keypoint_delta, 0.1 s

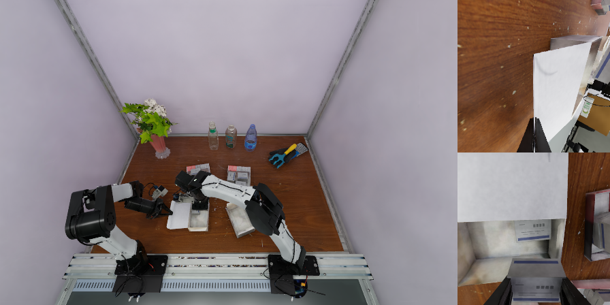R -128 799 355, -10 99 14, -1 -14 99, 47. L -278 841 326, 77 64 -1, 64 -77 1, 1. Camera 889, 0 77 64, 100 0 0

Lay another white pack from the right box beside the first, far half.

R497499497497498522496503483 L500500500497504500503497500
